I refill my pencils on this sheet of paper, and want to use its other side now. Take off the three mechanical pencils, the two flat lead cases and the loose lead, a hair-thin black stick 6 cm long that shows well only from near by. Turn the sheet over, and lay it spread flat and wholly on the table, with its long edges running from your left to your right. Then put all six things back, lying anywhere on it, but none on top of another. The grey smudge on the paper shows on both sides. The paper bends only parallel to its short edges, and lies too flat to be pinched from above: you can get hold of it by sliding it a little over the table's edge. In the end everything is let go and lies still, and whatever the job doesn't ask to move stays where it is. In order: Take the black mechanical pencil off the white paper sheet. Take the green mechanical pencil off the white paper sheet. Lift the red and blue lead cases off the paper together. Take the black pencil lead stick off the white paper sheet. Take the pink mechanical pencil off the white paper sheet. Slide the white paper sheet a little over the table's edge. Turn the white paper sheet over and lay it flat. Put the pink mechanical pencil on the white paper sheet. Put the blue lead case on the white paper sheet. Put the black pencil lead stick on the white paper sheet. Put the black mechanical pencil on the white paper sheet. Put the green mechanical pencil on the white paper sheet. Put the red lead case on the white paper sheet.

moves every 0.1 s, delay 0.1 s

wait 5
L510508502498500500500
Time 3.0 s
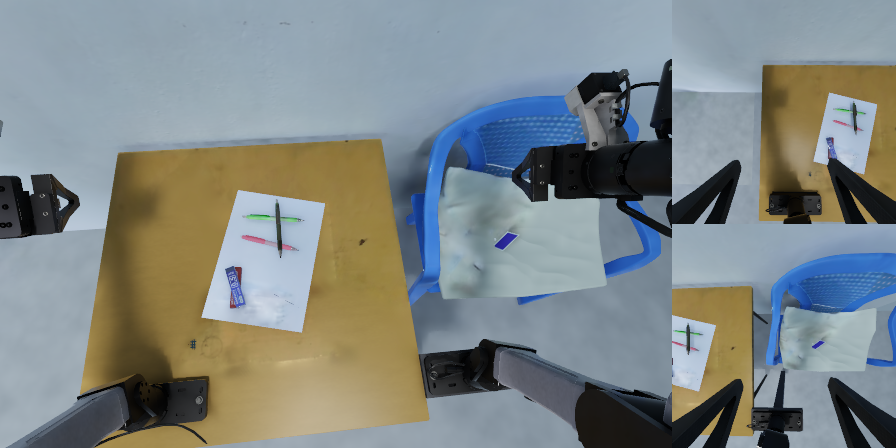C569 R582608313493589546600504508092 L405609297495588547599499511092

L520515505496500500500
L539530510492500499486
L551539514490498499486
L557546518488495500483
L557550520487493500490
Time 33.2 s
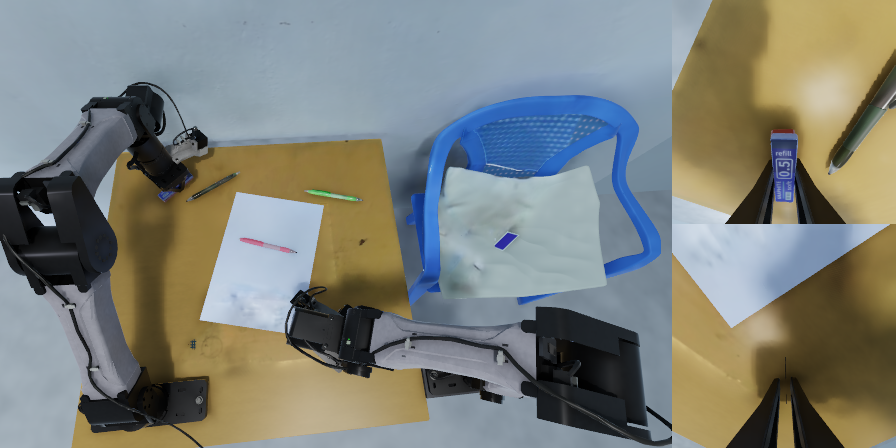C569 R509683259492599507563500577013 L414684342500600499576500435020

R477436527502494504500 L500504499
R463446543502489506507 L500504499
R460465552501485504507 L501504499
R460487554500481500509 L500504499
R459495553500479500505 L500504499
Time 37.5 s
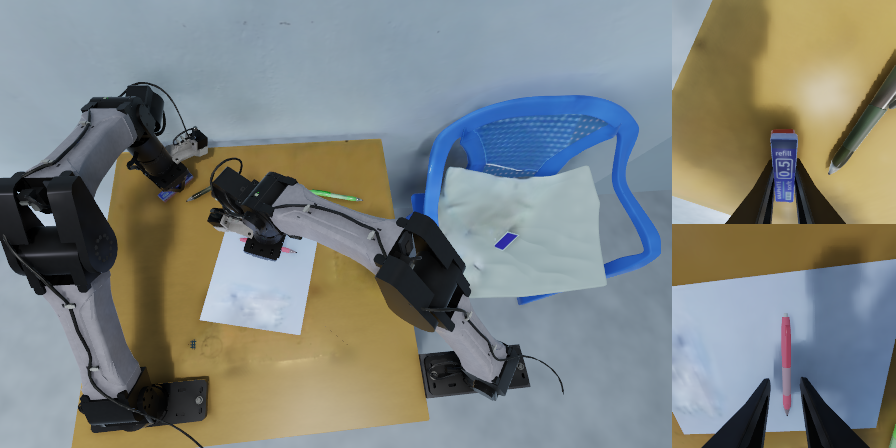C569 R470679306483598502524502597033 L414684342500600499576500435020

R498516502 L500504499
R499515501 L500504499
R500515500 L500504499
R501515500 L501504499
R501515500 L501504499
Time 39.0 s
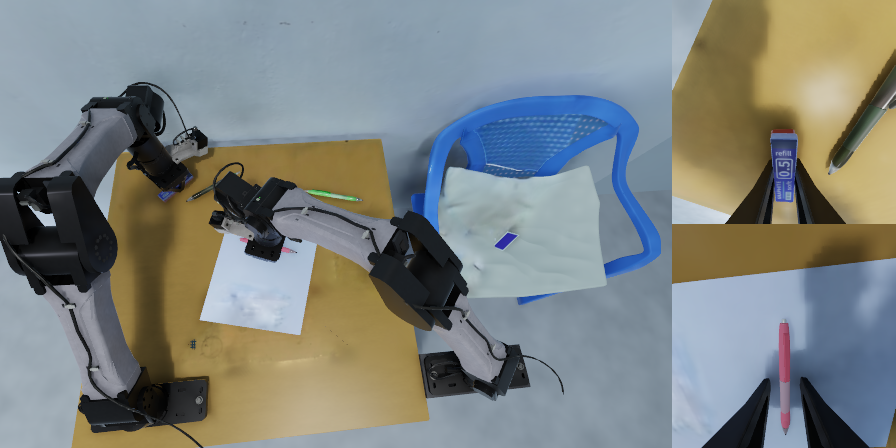C569 R469683307482598503524502597033 L414684342500600499576500435020

R501500500499500500467 L500499499
R501501498499500500487 L500500499499500500516
R500500497499500500493 L500500499499500500516
R500500497499500500493 L500500498499500500512
R501501497499500500493 L501500497
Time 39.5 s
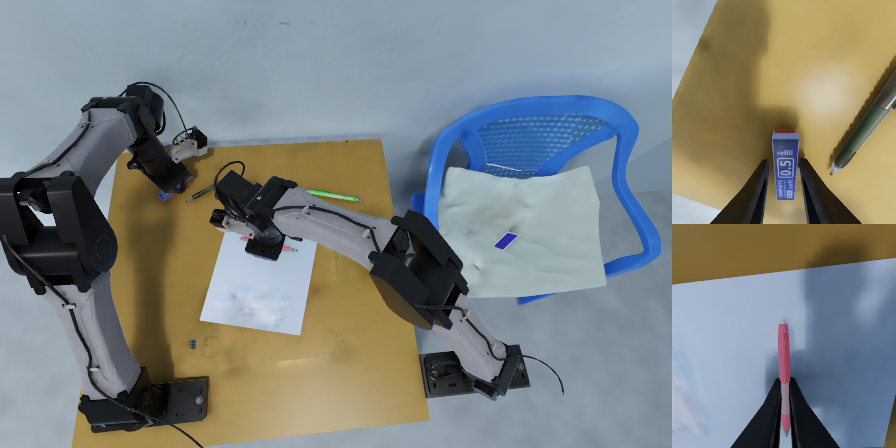C569 R469683308481598503524502597009 L414684342499600500576501435034

R501500497 L501500497
R501500497 L501500497
R502483498 L502482496
R503467498 L503464495
R519454508500510500493 L516452482499485499507
R535442519501521501493 L529443474501470499506
R555448532502534502493 L547451457502453500511
R569456540504543502493 L559459448504442500509
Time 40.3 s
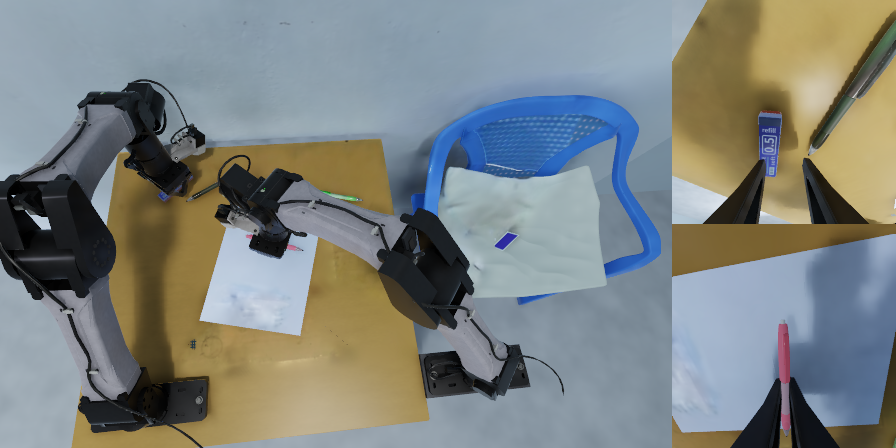C569 R477676310484599502536505593009 L420677334499600494588498452044

R574469543504547501493 L563472445505434500513
R571479544506548501493 L561480453507429501509
R567481546508548501493 L560484460510426501512
R566479548510548501493 L561484462511424501508
R565476551511549502493 L562484461511423500513
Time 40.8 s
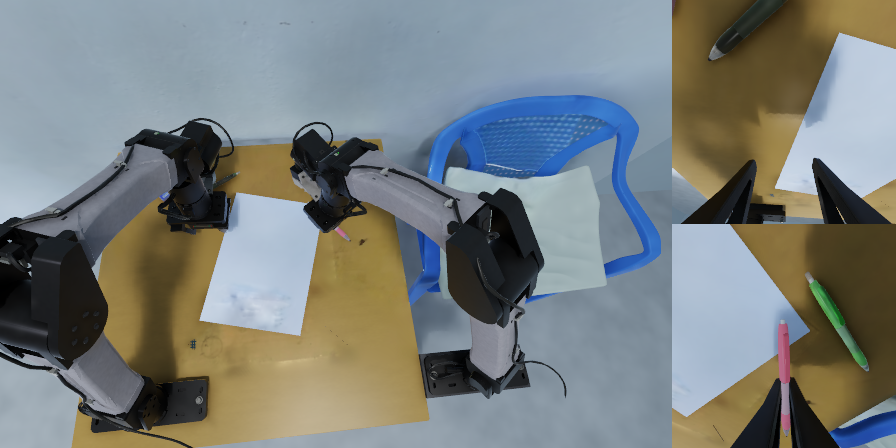C569 R508675322491599504581505558009 L445673307496599489597506524064

R567476552512549501493 L564484459511421499509
R559483546511542500493 L558499462510426499510
R551490539511536499493 L554513465509431498506
R530489527510523499493 L538523480508448497500
R515486519510514499493 L523524497509465495500
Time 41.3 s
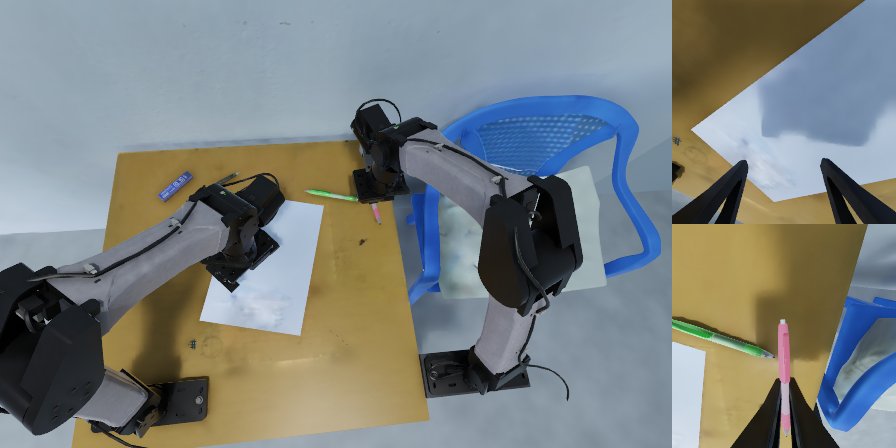C569 R530676334496599509599503514009 L465679288494599492556510582077

R505483516510508499493 L513518512509479494500
R503483514509505499493 L510517514507488494500
R503483513509505499493 L509510513506493495500
R504483512509504499493 L507506511504496496500
R503483511508503499493 L506506510504497497500
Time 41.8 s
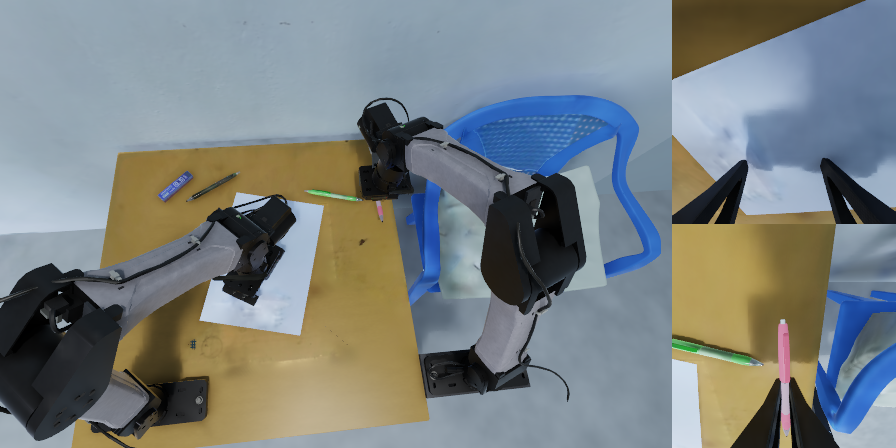C569 R531675336497599513600502509009 L467683288497600495542506591077

R502485508506502499493 L506506510504498497500
R501491505504501500493 L506506510504498497500
R500496503 L506506510504498497500
R499498502 L506506510504498497500
L506506510504498497500
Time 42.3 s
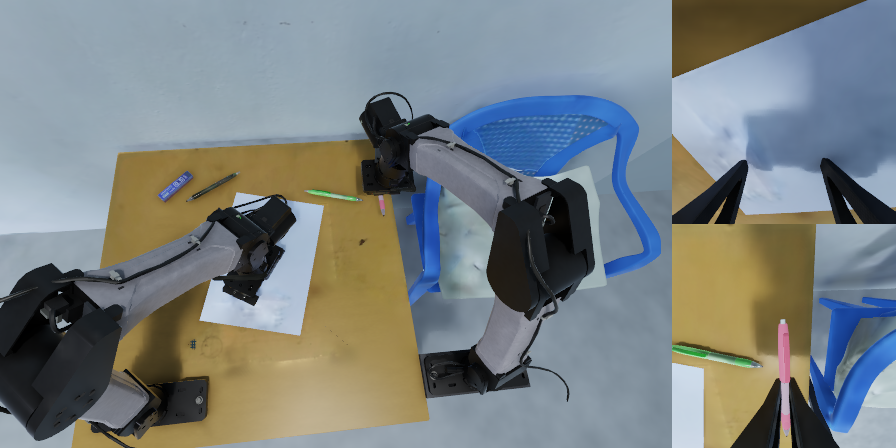C569 R532672338498598518600501507009 L467683288497600495542506591077

L506506510504498497500
L506506510504498497500
L496506507504502500500
L486506504504506503500
L471505501504513502500
L458504500503520502500
L460503499501517504500
L459502497500520506500
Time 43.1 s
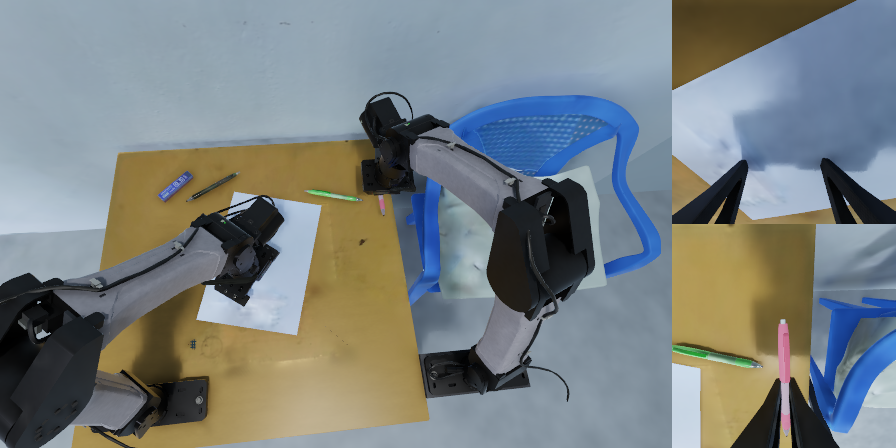C569 R532672338498598518600501507009 L461684289501600499552500585078

L461502496499524507500
L455502495499527507500
L452502495498528508500
L453503494498530508500
L454502494498531507500
